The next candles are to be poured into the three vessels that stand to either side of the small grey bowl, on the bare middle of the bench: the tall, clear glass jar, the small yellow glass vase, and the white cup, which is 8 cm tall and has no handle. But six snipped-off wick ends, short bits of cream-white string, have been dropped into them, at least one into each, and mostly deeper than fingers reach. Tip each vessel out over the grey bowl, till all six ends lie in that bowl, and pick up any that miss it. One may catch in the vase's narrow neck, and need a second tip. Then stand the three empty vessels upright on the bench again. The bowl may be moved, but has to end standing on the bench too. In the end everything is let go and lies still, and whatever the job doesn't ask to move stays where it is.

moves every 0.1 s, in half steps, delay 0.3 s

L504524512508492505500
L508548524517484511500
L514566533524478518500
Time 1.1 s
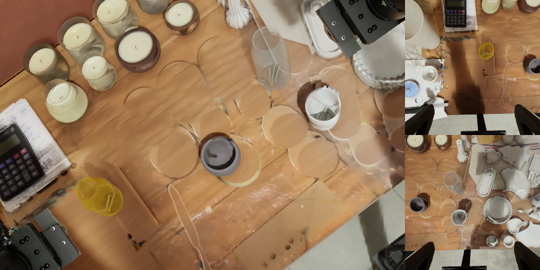C567 R517652343475588540584499555094 L407653270475589539584500554094

L509554542533476526500
L495538547537474531500
L489534550540474531500
L487534553540474531500
L489538553540474531500
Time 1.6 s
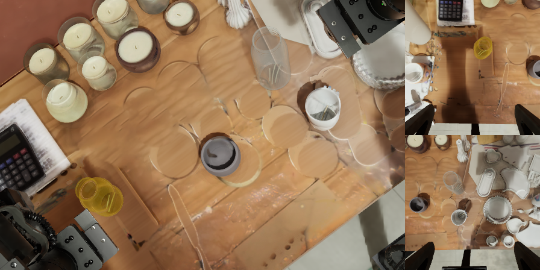C567 R517652343475588540584499555094 L413668273472587541582500557094

L491536554539474532500
L491532554540474533500
L492528552543474533500
L491526551545472534500
L488524552546470535500
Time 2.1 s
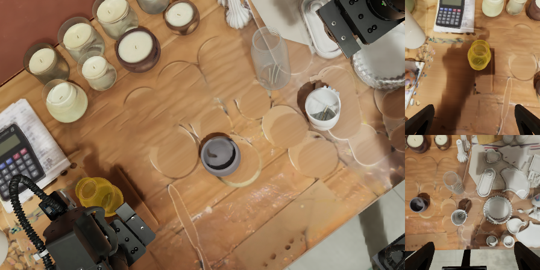C567 R517652343475588540584499555094 L417685279457577548577502564094

L488520552545470534500
L486524551545466534500
L484518550546462535500
L484500540545466530500
L480490535545464530500
